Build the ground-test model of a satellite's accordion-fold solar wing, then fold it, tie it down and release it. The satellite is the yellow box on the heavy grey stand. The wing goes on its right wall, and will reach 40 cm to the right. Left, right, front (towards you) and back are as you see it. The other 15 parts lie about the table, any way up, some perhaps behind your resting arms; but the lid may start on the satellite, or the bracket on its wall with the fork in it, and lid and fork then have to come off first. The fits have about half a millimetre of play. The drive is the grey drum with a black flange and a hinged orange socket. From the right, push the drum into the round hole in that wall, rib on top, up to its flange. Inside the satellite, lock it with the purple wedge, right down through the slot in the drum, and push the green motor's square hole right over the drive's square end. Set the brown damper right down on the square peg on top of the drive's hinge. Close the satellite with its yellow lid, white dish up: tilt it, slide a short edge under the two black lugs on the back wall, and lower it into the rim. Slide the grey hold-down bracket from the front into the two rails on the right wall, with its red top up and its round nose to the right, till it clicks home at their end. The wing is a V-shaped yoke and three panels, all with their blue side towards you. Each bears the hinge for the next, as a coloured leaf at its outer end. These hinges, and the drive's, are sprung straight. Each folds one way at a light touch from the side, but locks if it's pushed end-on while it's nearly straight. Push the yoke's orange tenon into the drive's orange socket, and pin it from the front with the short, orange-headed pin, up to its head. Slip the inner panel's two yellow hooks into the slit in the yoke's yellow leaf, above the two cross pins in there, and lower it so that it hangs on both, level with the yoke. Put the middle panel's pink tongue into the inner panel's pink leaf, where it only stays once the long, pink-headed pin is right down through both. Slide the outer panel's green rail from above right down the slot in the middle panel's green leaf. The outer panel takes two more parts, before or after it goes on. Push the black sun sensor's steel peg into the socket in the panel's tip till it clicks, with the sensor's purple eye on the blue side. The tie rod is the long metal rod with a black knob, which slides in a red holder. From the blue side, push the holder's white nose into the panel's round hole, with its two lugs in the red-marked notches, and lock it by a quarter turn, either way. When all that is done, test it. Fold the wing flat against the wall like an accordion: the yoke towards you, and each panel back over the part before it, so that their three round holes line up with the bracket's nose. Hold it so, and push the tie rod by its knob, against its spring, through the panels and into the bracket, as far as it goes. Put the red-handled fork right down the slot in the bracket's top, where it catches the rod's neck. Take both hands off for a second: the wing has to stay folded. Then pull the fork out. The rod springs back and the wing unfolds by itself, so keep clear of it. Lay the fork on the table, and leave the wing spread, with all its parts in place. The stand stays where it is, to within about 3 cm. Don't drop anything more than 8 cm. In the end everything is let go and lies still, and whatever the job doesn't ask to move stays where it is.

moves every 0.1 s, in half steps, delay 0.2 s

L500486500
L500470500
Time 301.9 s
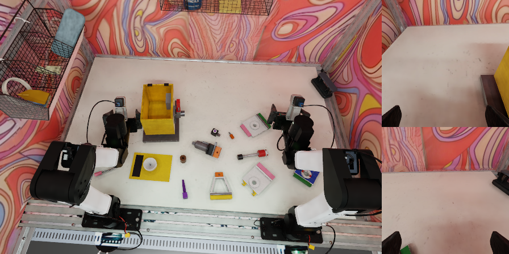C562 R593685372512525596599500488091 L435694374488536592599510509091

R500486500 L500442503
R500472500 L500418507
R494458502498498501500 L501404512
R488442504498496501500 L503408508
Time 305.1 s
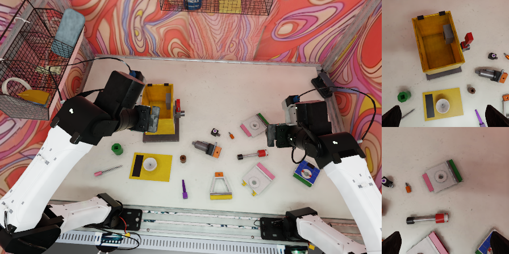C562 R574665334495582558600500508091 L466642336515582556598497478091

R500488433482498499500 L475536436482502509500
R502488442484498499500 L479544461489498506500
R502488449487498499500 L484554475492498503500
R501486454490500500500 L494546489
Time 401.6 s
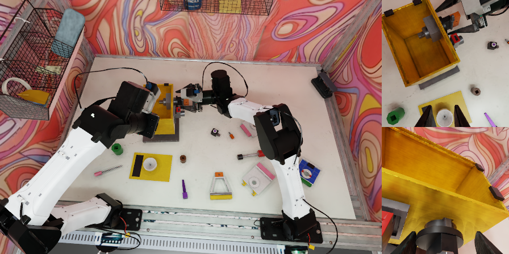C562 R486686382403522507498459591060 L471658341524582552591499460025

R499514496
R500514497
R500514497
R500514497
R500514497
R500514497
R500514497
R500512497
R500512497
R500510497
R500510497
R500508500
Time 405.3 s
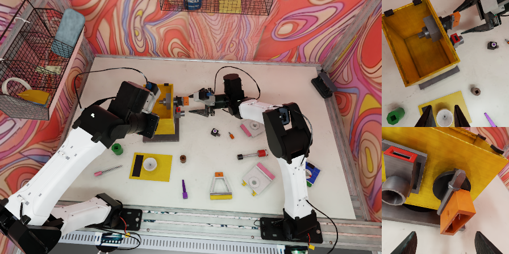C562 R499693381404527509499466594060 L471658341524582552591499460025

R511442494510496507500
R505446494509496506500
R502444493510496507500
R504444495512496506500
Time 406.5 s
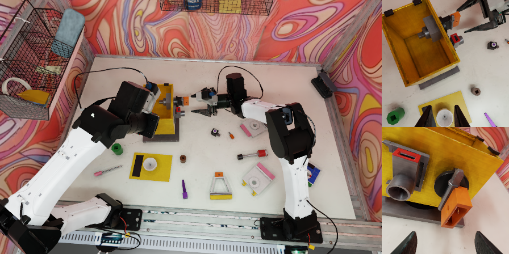C562 R501691381404527508498465594060 L471658341524582552591499460025

R503492500
R503506500
R501506502
R501508502
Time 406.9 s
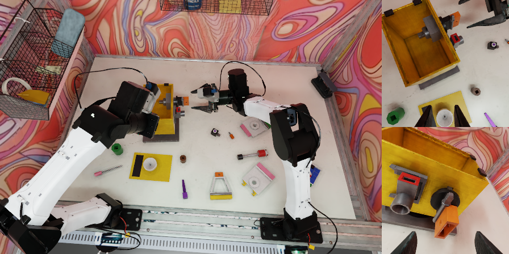C562 R501684380403524507498461592060 L471658341524582552591499460025

R502508503
R502508503
R501508504
R501508504
R501508504
R501508504
R501508504489500498474
R501508504480500497474
R502506506466500498486
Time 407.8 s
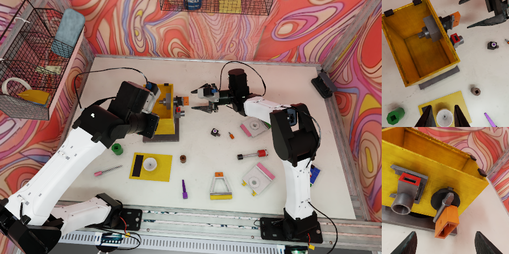C562 R501684380403524507497461592054 L471658341524582552591499460025

R503506508456500498500
R505512506449500498500
R505522504446500498500
R498534497448500496500
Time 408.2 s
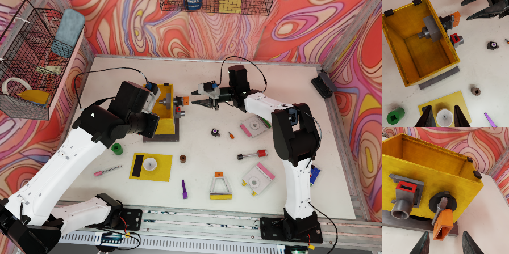C562 R502681381403524504497470595034 L471658341524582552591499460025

R487538492452500496500
R478538494462500496500
R472534496470498497500
R472532499479498498500
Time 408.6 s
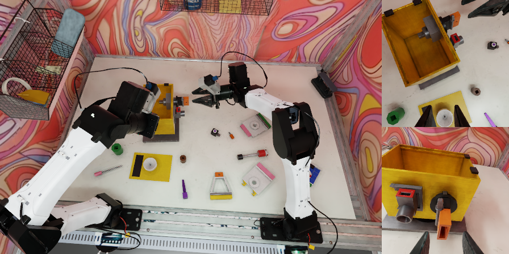C562 R502681381403525501498489599034 L471658341524582552591499460025

R469532495483498497500
R471530494486498498500
R470530497489500498500
R470530503492500499500
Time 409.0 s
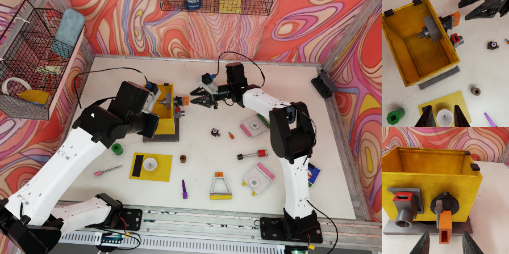C562 R500682381403525499498496600034 L471658341524582552591499460025

R474528505493500498500
R479528505
R485526506
R488526507
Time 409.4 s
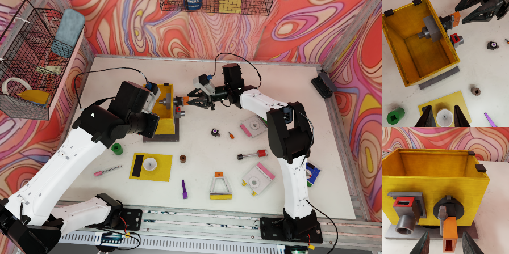C562 R498683380403525497497498600034 L471658341524582552591499460025

R488526507
R488526507
R488526507
R488526507
R488526507
R488524504
R490520503
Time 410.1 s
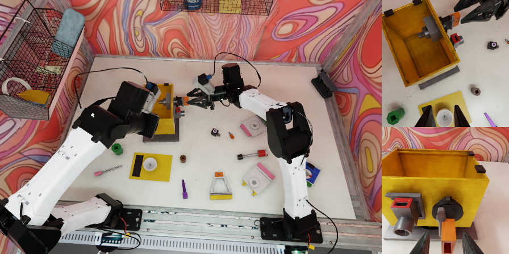C562 R497683381403525497496498600034 L471658341524582552591499460025

R491518502
R492518503
R492518503
R492518503
R492518503
R491518502
R492516503
R494510502
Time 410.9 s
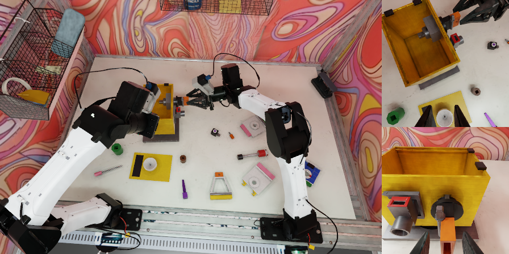C562 R497685381403526497497499600034 L471658341524582552591499460025

R497504502
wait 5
R493504500
R487506499
R482504499
R477504499
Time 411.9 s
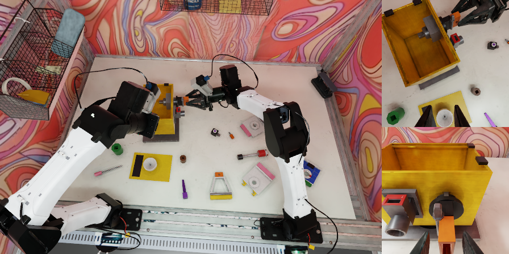C562 R496686381404527497497501600034 L471658341524582552591499460025

R484500502
R487500502
R488500504
R488500504
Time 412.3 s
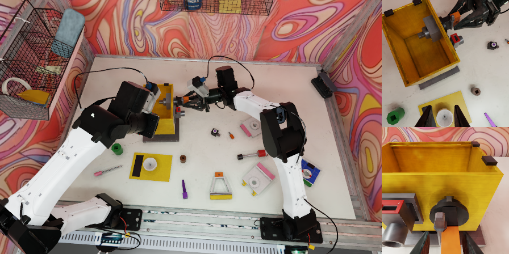C562 R493687380404527496497501600034 L471658341524582552591499460025

R487500502
R487500502
R490500503
R494500505
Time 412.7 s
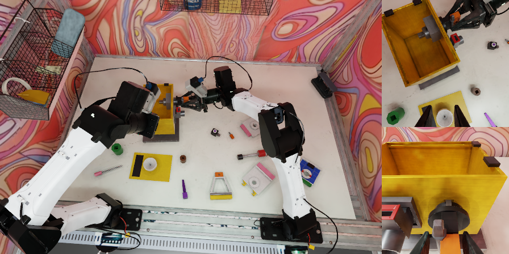C562 R491688380404527497497501600034 L471658341524582552591499460025

R498498504
R500498503
hold
R500496503
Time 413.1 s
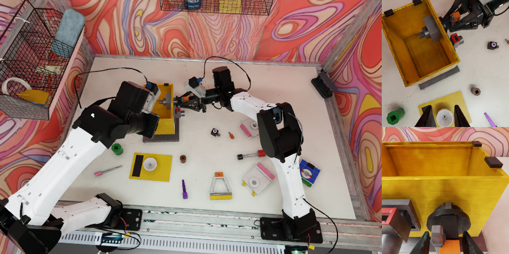C562 R490688380404527497497501600034 L471658341524582552591499460025

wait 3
R494498502
R489496498
R484496499
R482498496501498502500
R483498497
R483500497
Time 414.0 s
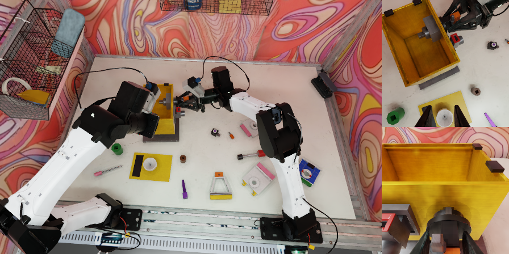C562 R488688380404527497497501600034 L471658341524582552591499460025

R482498496
R482498496
R486498495501498502500
R486498495
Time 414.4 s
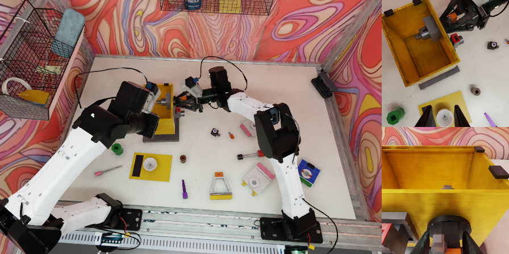C562 R486687380404526497497501600034 L471658341524582552591499460025

R486498495
R486498495
R488498494
R488498494
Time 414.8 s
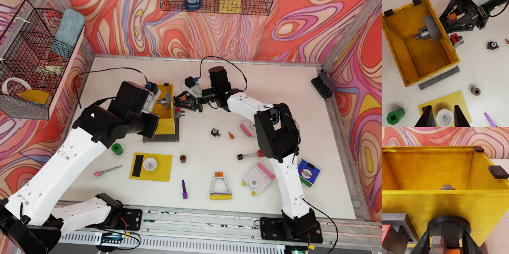C562 R486687380404526497497502600034 L471658341524582552591499460025

R492498499
R497500502504500502500
R502500506
R505502506503502500500
R504500505
R504500505
R502500503
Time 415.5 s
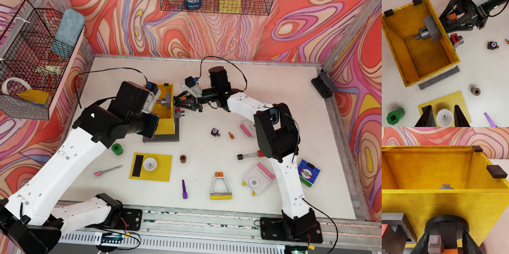C562 R486688381403526497497501600034 L471658341524582552591499460025

R502500503
R502500503
R502500503
R502500503
R502500503
R502500503
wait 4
R514498502 L514514492490498497520
R527496500 L527530483484496495520
R543494501 L545548470472492493511
R553490498 L554560458466488491500
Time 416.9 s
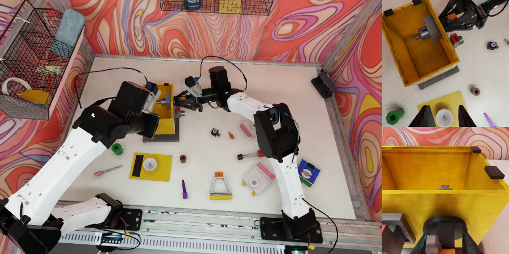C562 R486687381403526498498500600034 L471658341524582552592498460039

R553482498 L542558462467488492500
R560466493 L537560456465484493500
R563450488 L538560450462480496500
R563444488 L535556449466482498500
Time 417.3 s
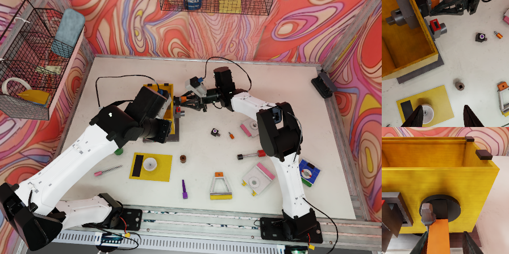C562 R491690383404527499499500600034 L480665336527587542592489463044

R549428486 L531562445463480500500
R532424479 L528564440461478501500
R521428477 L523558443465480503500
R515436479 L521560437463478507500
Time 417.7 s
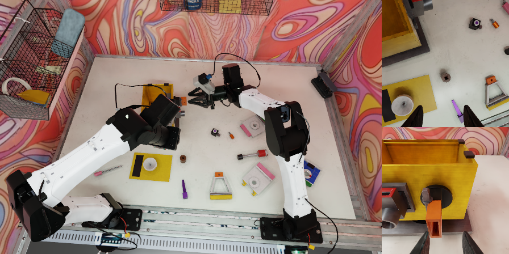C562 R499686384404527500500500600034 L487672329527591530594481472044

R514442485 L519560431463476510500
R513448488 L515556437466478511500
R512450489502496503500 L509560431466476515500
R512448489504496505500 L505560426466474518500
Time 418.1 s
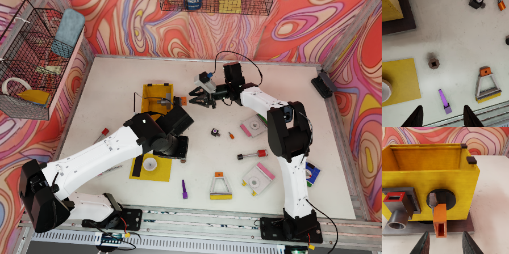C562 R499684383404528499499502600034 L493679320525595518596478482044

R510448490504496505500 L502554432469476518500
R511448492504496505500 L497556428468474521500
R511448492504496505500 L491556424469472523500
R510448490504496505500 L488550429472476523500
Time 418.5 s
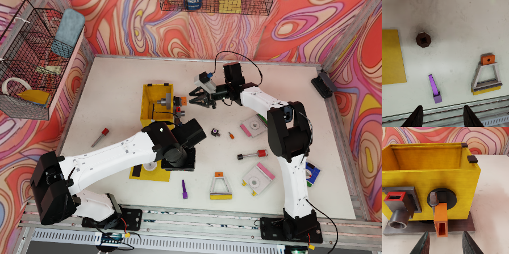C562 R499684383404528499499502600034 L497686311519598506598481493044

R512450489504496505500 L484548435476476525500
R512450489504498505500 L480542445479478525500
R512450489504498505500 L478542449481480524500
R512452489504496505500 L475538456484484522500
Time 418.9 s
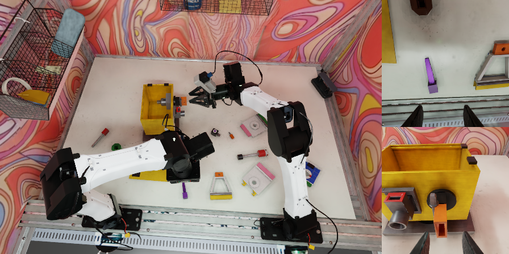C562 R499684383404528499499502600034 L498692302513599497599487504044

R512454489504496505500 L475536466489486518500
R512454489504496505500 L478532474492490516500
R512454489502496506500 L480532480492492513500
R512456489502496506500 L483530483492494513500
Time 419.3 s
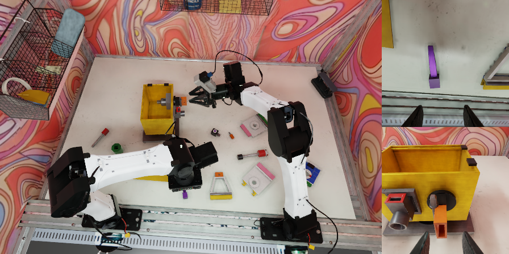C562 R499684383404528499499502600034 L498696297508599492599493511044

R512456489502496506500 L483530483494496512500
R512456489504496505500 L483530483494496512500
R512456489 L481528484494498512500
R512456489 L481522487494498512500
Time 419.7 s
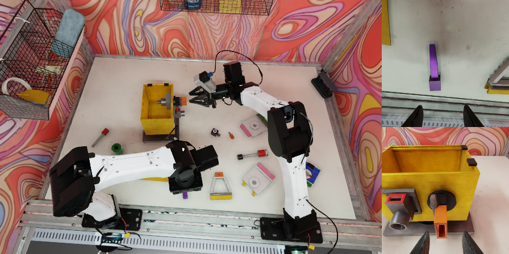C562 R499683383404528499499502600034 L498699295507599491599495514044

R512454489 L482518489496498511500
R512456489 L482514489496500511500
R510458490 L479514488496500511500
R508468491 L479512488496500511500
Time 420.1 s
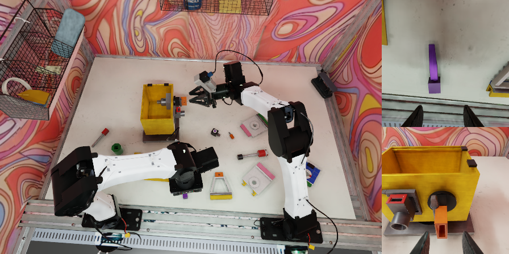C562 R499683383404528499499501600034 L498700295507599491599495515044

R508472491 L477512489496500511500
R508472491 L477512489497500512500
R508472491 L477512489497500512500
R508472491 L479512488496500511500
R508472491 L479512488494500512500
R507474492 L477512489494498512500
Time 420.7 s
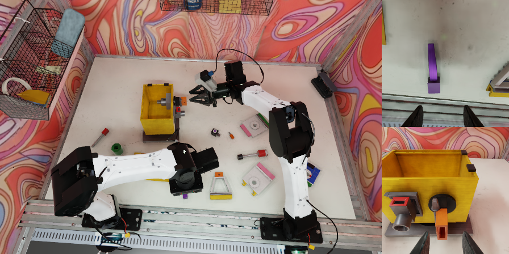C562 R500681382404527498498500600034 L498701295507599491599495514044

R505478494 L477512489494498512500
R505482494 L477512489497500512500
R504484495 L478512491497500512500
R505486496 L478512491497500512500
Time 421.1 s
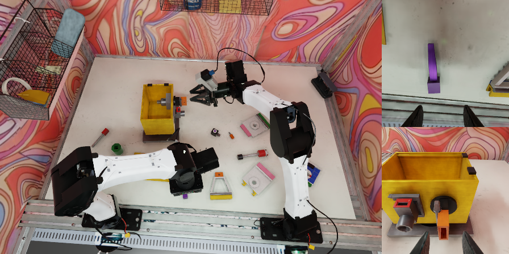C562 R500680382404527498498500600034 L498701295507599491599495515044

R503488498 L477512489494498512500
R503488498 L477512489494500512500
R503488498 L477512489494500512500
R503488498 L478512491496500511500
R503488498 L477512492497500512500
R503488498 L477512492497498512500
R503488498 L478512491497500512500
R502490499 L477512489494500512500
R500494497 L477512489494500512500
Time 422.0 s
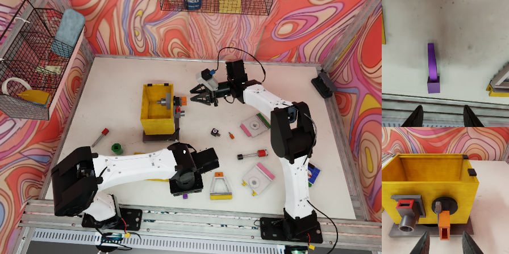C562 R501679382404526498498501600034 L498701295507599491599495515044

R500498500 L477512489494500512500
L478512491497500512500
L477512492497500512500
L477512492497500512500
L477512489494500512500
L477512489494500512500
L477512489494500512500
L478512491496500511500
L477512492497500512500
L478510491496500511500
L478510491496500511500
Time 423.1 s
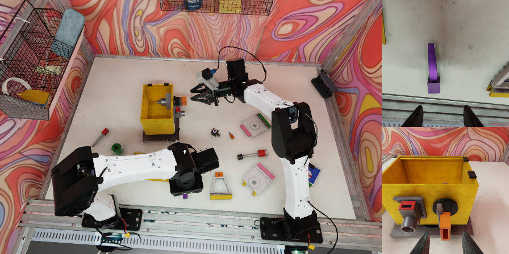C562 R501678381404526497497500600034 L498701295506599491599495515044

L478510491496500511500
L480510493496500511500
L480510493496500511500
L480508493496500511500
L480508493497500510500
L480508493497500510500
L480508493497500510500
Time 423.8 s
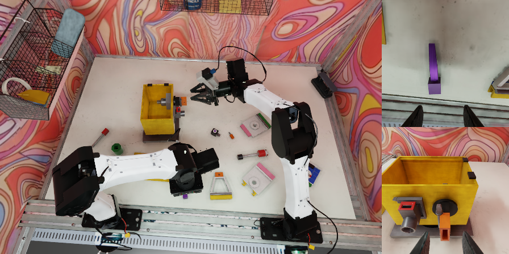C562 R501678382403526497497500600034 L498701294506599491599496515044

L480508493497500510500
L480506493497500510500
L482506493497500510500
L486504495498500507500
L489504496496500505500
L492502496
L492502496
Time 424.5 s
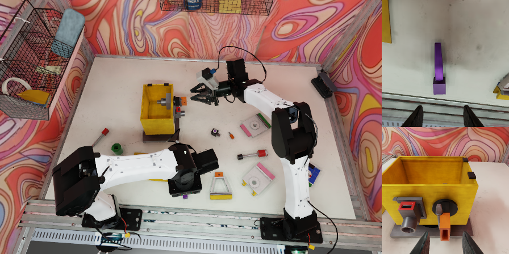C562 R501678382403526497497500600034 L497702294503599490599498515044

L492502496
L493502498
L493502498
L493502498
L493502498
L493502498
L493502498
L494502499
L497500500
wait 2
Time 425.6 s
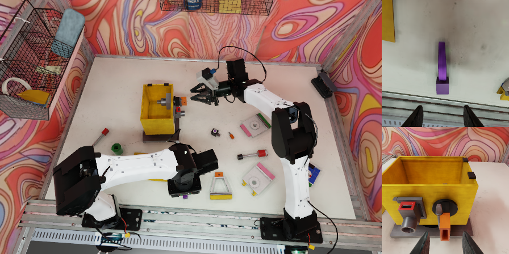C562 R501678382403526497497500600034 L496702294502599489599500515044

L500512500
L500526500503498500500
L502536499
L507536500
L514524502504500495500
L515520504502500493500
L515518504502500493500
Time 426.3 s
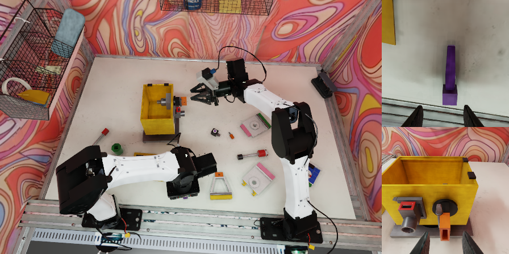C562 R501678382403526497497500600034 L494707292499599488599503515044

L511518502
L511518502
L511516502
L511516502
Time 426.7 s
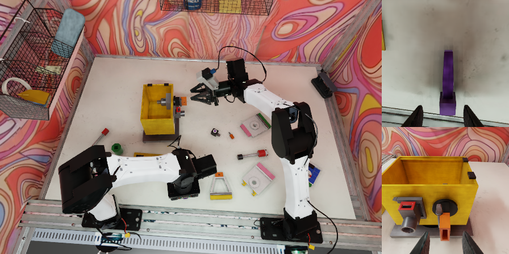C562 R501678382403526497497500600034 L494710293500599488599502515044

L511514502
L510510500
L510506500
L510502500
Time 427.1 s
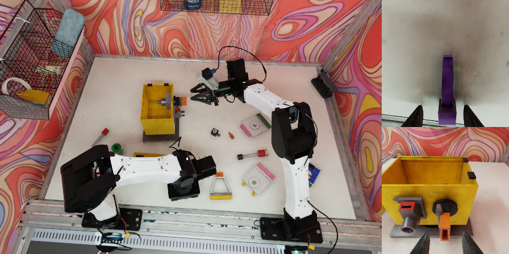C562 R501678382403526497497500600034 L495712293500599488599502515044

L508502501
L507502500
L508502501
L507502500
L507502500
L507502500
L507502500
L507502500
L506502501
hold
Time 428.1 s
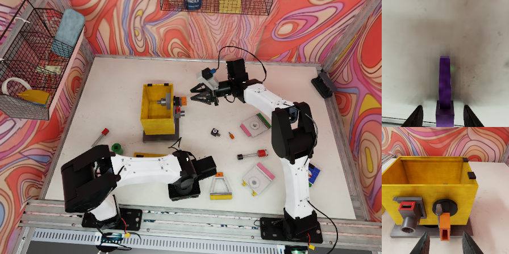C562 R501678382403526497497500600034 L495712293501599489599501515044

hold
L500500500500500500460
L500500500500500500460
L500500500500500500477
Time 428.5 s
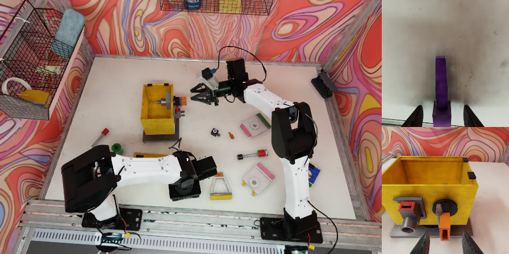C562 R501678382403526497497500600034 L496712293502599489599500515034

L500500500500500500485
L500500500500500500485
L500500500500500500485
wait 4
R492492489489500498485 L499484498
R483484477479500495485 L498470497
